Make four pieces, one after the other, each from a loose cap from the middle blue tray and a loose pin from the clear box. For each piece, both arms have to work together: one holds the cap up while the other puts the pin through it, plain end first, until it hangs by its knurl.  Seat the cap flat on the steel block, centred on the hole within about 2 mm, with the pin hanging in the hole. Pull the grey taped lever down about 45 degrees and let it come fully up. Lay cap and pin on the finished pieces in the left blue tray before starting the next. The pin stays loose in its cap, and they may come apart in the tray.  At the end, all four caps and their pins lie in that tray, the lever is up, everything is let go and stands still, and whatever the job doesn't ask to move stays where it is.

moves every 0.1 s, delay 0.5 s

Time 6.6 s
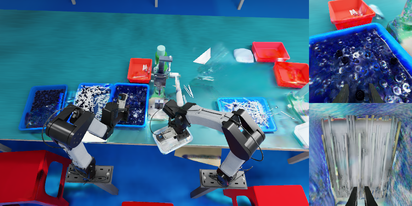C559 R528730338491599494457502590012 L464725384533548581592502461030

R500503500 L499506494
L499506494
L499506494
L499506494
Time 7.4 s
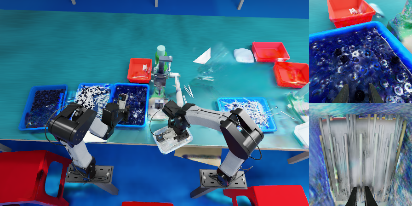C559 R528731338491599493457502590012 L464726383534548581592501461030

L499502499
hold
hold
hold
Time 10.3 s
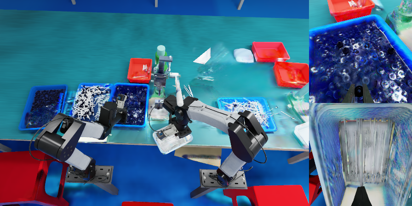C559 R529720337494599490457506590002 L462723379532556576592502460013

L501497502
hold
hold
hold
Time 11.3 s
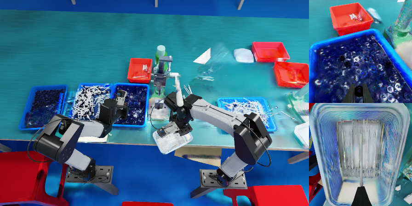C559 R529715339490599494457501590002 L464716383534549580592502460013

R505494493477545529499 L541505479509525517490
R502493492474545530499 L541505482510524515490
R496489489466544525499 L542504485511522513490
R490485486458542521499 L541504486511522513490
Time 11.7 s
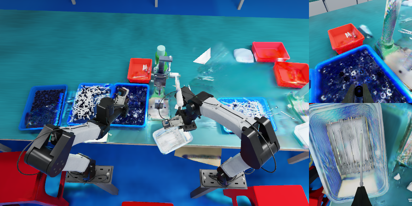C559 R534711344470595497485498599002 L470702380546536581582516446013

R483482484449539516499 L541505484511521513490
R480477485443538512499 L540505483512521512490
R477472493441537508499 L540505481512520511490
R477470496440536506499 L539507480512520511490
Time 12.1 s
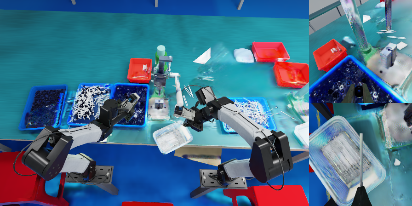C559 R538708345444582504530516594002 L482700375561533572564534431013

R477469499440535503499 L538506478512520510490
R478469500439534501499 L537506478513520510490
R479469503439533499499 L537506476513519509490
R480469505440531498499 L537507476513518509490
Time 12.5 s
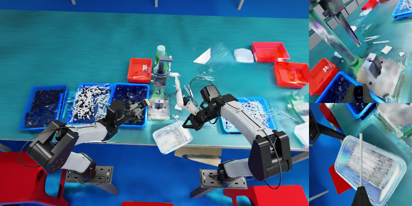C559 R534701340432572488556562556002 L494699370571530563545549425013

R483475507450525498499 L536506479511515507490
R485481507459520498499 L535505482508512506490
R490490505473513499499 L531503487505508505490
R493496504482508500499 L528503491502504504490
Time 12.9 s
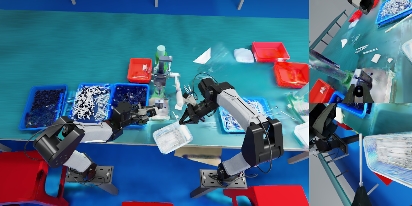C559 R529690339424559473563577492002 L505698364581527553527563427013

R495500503489505500499 L519507496500501504490
R496502503492503500499 L511512498498500504490
R496503503494502501499 L505514498498499504490
R497503503495501501499 L504514497498500504490
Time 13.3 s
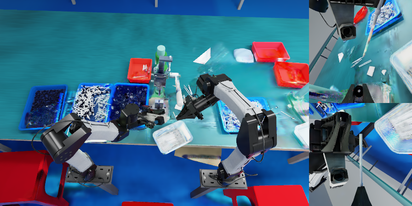C559 R525683341418548468558564449002 L516696358587524544515571432013

R497503502496501501499 L504514497498500504490
R498501501 L503514497498500504490
L503514497497500504490
L503514497497500504490
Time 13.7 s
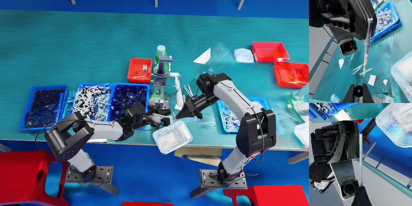C559 R524682341417546468556561444002 L520695358587523543514573433013

L502510498498500502490
L501505499
L501502499
hold
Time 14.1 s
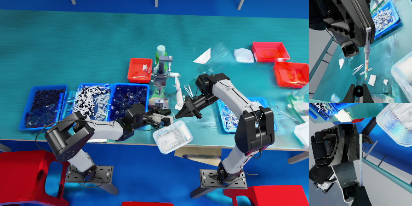C559 R524683341417544467555559441002 L521695357587524543513573432013

hold
hold
hold
L501498502500500500508
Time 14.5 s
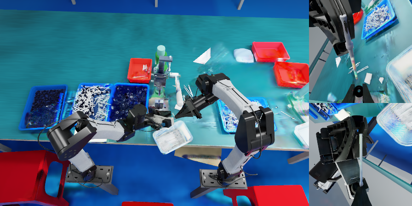C559 R524682341416544467555559441002 L521698357586527543511572431013

L502496503
L505496503
L506498502
L506500500
L505500499
L503500499
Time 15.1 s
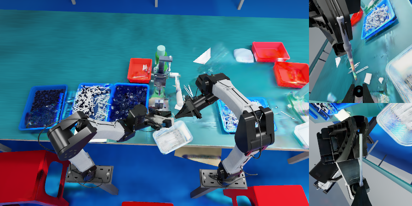C559 R524683341416544467555559441002 L521697357586527543511572432013

L503500500
hold
hold
hold
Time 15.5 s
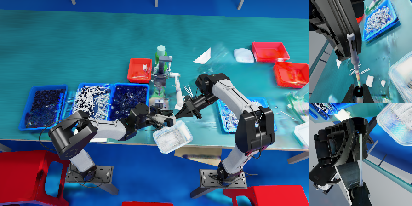C559 R524683341416544467555559441002 L523696357587526542511572432013

L500502500
hold
hold
hold
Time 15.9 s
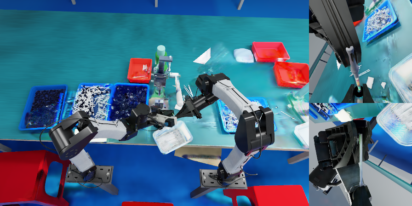C559 R524683341416544467555559441002 L524696357587526543512573432013

hold
L501500499
L501499498
L501498498
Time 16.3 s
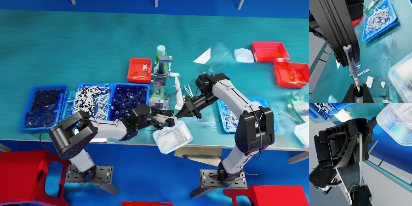C559 R524683341416544467555559441002 L524696357586527543511572432013

L500497498
L500495498
L499494498
L498492499
L498491499
L498491499
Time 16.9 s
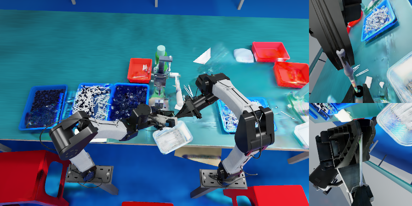C559 R524683341416544467555559441002 L524697356586528542510572431013

L498491499
L498491499
L498490498
L498492499
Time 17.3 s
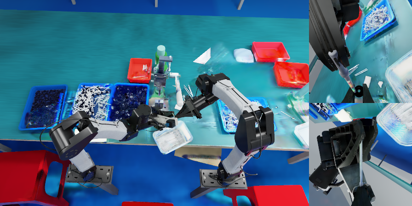C559 R524683341417544467555559441002 L525697356586529542510571431013

L499494499
L500495498
L500496498
L500497498
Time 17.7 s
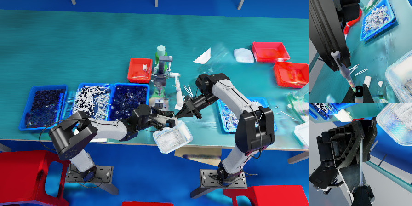C559 R524683341417544467555559441002 L524697356586529542510572431013

L500498498
L500499498
hold
hold
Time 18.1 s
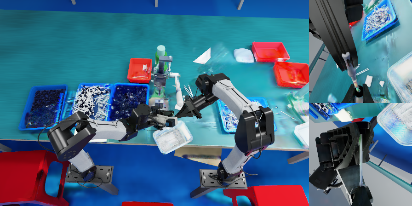C559 R524682341416544467554559441002 L524696356586528543511572431013

hold
R500503501
R500504503 L499501500499499501500
R500509507 L499501500498498502500
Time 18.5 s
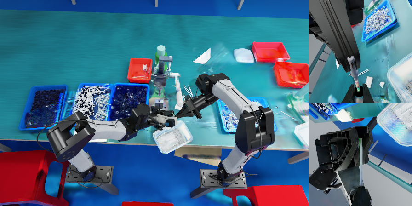C559 R524683341416544467555559441002 L524695356586528542511572431013

R499513511 L499501501496497503500
R498515514 L500501503497496503500
R499514516 L500500505498496502500
R500510515 L501499507500498499500
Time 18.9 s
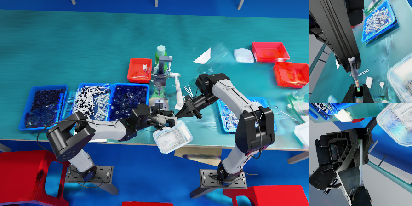C559 R524683341416544467555559441002 L524695356586527542511572431013

R500507514 L501497507501500496500
R500503511 L501497507502506491500
R500502507 L500501506502512487500
R499503505 L499505505502516486500
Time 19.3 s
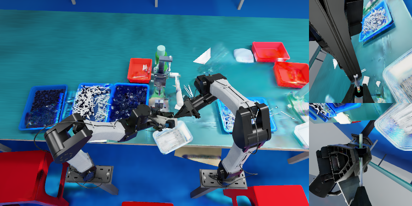C559 R523688344417544465555558440002 L524696354586531541509570429013

R499504504 L499506503502518485500
R499504503 L499506502501515489500
R499504502 L499506502499512493500
R499503502501499499515 L500504502499507497500
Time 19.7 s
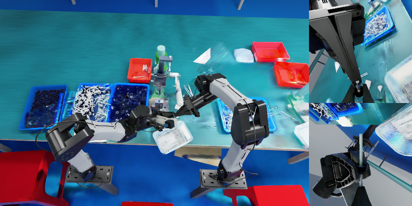C559 R524688347416543467553559440002 L525694354591520537513571430013

R499501502502499499515 L500503502499505498500
R500500502502499499510 L501504504
R499495501 L500508506497501501500
R499495502 L501509506
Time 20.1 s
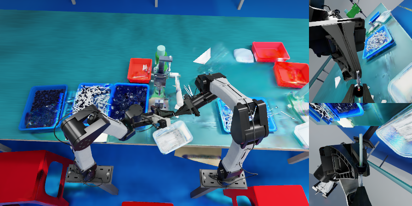C559 R524689348416542467553559439002 L524694354597505523513571430013

R499496502 L501509506
R501494502 L501508506
R503494502 L500506505
R511487504504502503500 L499504504
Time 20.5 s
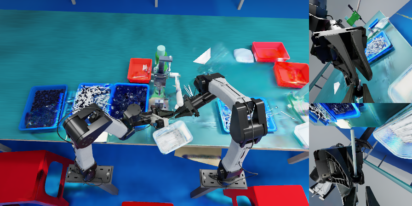C559 R524691347417545466555558440016 L524692353598501520513571430013

R519480505507502504500 L499503503
R528461500517507508500 L496504506495493499500
R532443494528509512500 L493504508491488497500
R532425482535512515540 L487507512483477493500
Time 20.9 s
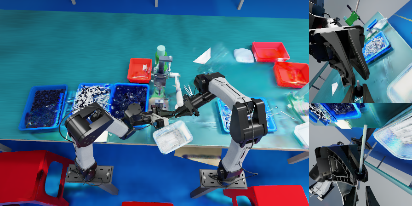C559 R524690348417545467556559442016 L525694354598502518511570429013

R529420474534513517540 L481513513475469491500
R516422475519513516518 L477518515469463489500
R505424478505512516500 L473516519467459487500
R491428486491511514500 L469511522467456485500
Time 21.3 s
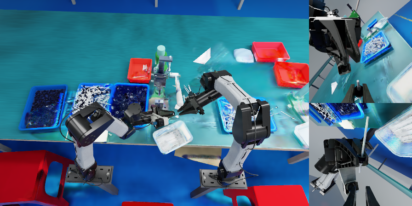C559 R531681349414546478550569448016 L524693356598501521515568428013

R483429489482511513500 L466507522468454484500
R479444489479508510500 L464503522471455483500
R478459487478505508500 L465499523475456482500
R486478489481504505500 L473494527484465483500
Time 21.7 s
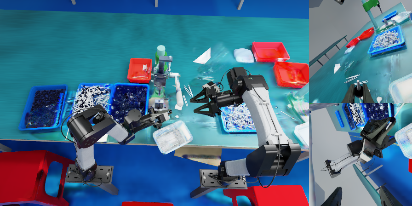C559 R538653342407537505534588468055 L520699361584506553546542422013

R494489491485503503500 L481492527491473484500
R499494492490502502500 L488495522496484490500
R500494493495501502500 L491503518497491495500
R500494493 L492506512498494499500
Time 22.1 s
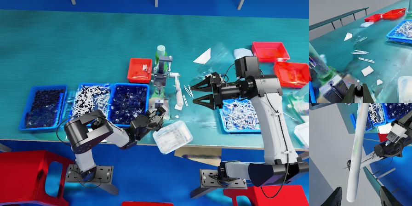C559 R532637342405530509524589461055 L513706366560523577575518436013

R500494493 L495503507499497500500
R500495494 L498501503
R500497496 L497501502
R500498498 L498501501
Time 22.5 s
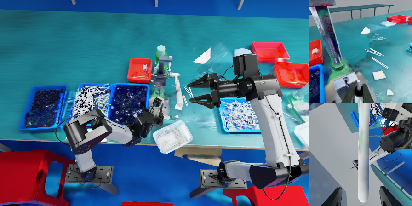C559 R530636341405529508521584450055 L510704373547523585587503452013

L498500500
L498500500
hold
hold
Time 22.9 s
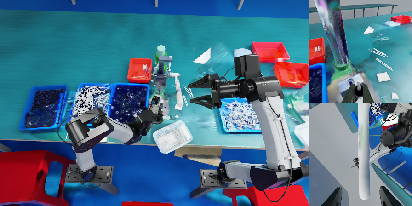C559 R530634340404528508520584449055 L509705375545524586588502453013

hold
hold
hold
hold
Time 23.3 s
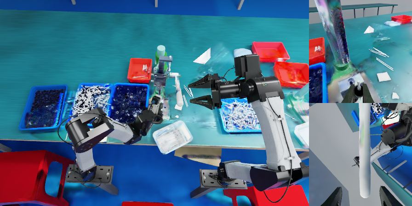C559 R530634339404527507520584449055 L509705375545524586588502453013

hold
hold
R495503500 L499499502501500500490
R491504500 L498499505
R482510499 L496500509
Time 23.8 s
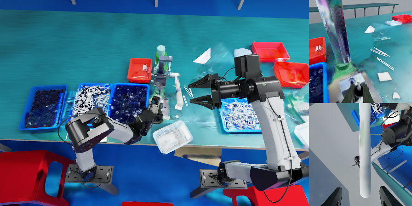C559 R530634339404527507520584449055 L509705375544524586589503454013

R475516498495502498500 L495500513
R471521498492503497500 L498500514
R470524500489505496500 L502501512
R475522503489507496500 L504504509
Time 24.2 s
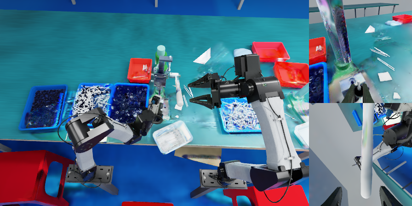C559 R529633340404526507519586453055 L508705375544524587589503454013

R480520505490507496500 L503506508
R489515505492507496500 L502507506
R496511505494506497500 L500506506
R499508505496505497500 L499505506
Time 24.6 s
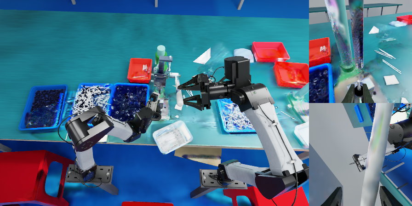C559 R519636338403524504520589458055 L506705380541524588590503457013

R500507504498504498500 L499503504
R500506503498504498500 L499503504
R500506503498503498500 L499502503
R500505502499503499500 L499502503
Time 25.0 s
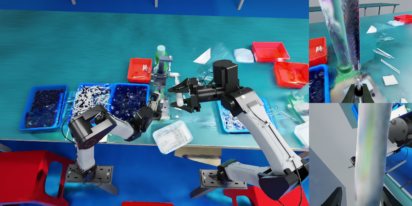C559 R514639339403525504520585452055 L508707381544524587589502454013

R500503501 L499502503
L499502502
L499501502
hold
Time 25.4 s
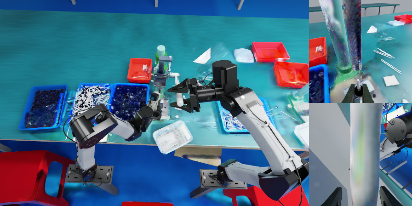C559 R514640339404527506520584450055 L508707381544524587589502454013

hold
L500500500
L501501500
R500500500500499500463 L501502500
